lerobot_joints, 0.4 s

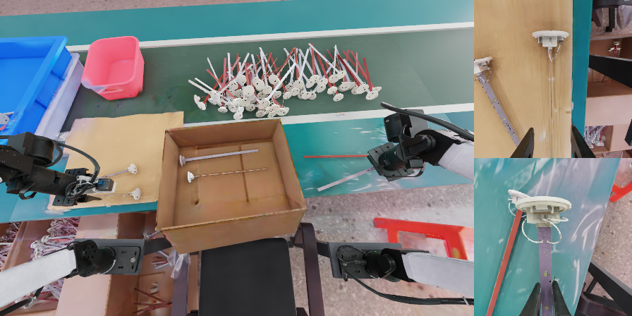R joints 0 90 55 -48 21 68, 286 -458 77, 13 -34 -93, -93 -35 0, 10. L joints 19 79 48 -63 8 107, 191 445 75, -2 -15 -99, -100 -5 3, 35. Camera 96 1 613, 37 1 -93, 1 -100 -1
{"right_j1.pos": -0.1, "right_j2.pos": 89.6, "right_j3.pos": 54.8, "right_j4.pos": -47.8, "right_j5.pos": 20.6, "right_j6.pos": 68.1, "right_grip.pos": 11, "left_j1.pos": 19.5, "left_j2.pos": 79.2, "left_j3.pos": 47.6, "left_j4.pos": -62.7, "left_j5.pos": 8.0, "left_j6.pos": 107.1, "left_grip.pos": 38}

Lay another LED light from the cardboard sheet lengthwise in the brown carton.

{"right_j1.pos": 7.7, "right_j2.pos": 84.4, "right_j3.pos": 55.4, "right_j4.pos": -52.4, "right_j5.pos": 19.0, "right_j6.pos": 62.9, "right_grip.pos": 0, "left_j1.pos": 18.9, "left_j2.pos": 82.8, "left_j3.pos": 40.4, "left_j4.pos": -51.3, "left_j5.pos": 8.0, "left_j6.pos": 106.5, "left_grip.pos": 39}
